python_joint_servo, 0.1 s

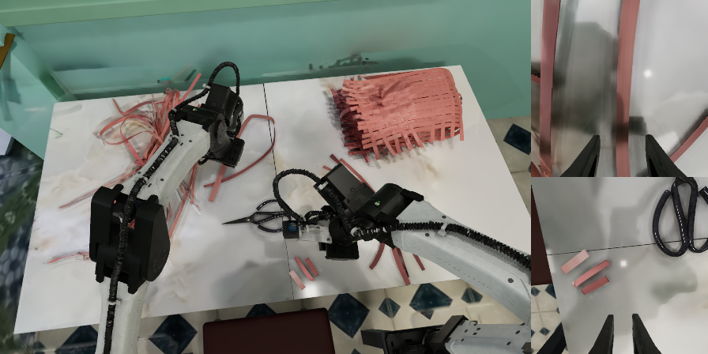R joints 35 91 59 -48 -13 -48, 230 -102 71, 1 28 -96, 100 -10 -2, 18. L joints -24 141 120 -54 1 2, 489 87 19, 22 -12 -97, -45 -89 0, 43. Camera 92 33 763, 40 -5 -92, -11 -99 0
right.servo_j([0.609, 1.593, 1.031, -0.833, -0.230, -0.841])
right.gripper.move(0.018)
left.servo_j([-0.425, 2.467, 2.099, -0.951, 0.012, 0.042])
left.gripper.move(0.043)

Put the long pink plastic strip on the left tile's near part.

right.servo_j([0.580, 1.594, 1.060, -0.836, -0.268, -0.901])
left.servo_j([-0.422, 2.469, 2.085, -0.949, 0.012, 0.041])
left.gripper.move(0.042)
